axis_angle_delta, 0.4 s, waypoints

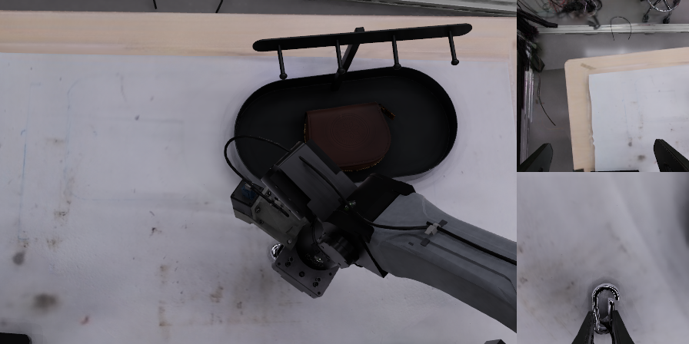R 148 -95 15, -4 21 -98, 87 -48 -14, 18. L 274 350 322, 49 -1 -87, 0 -100 1, 92. Camera -6 -8 863, 30 -4 -95, 7 -100 6

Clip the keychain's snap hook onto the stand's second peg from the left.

right position: 0.9 -0.2 4.7; rotation: 0.58 -0.28 -0.76 24.7; gripper: 0.0
left position: 0.0 0.0 0.0
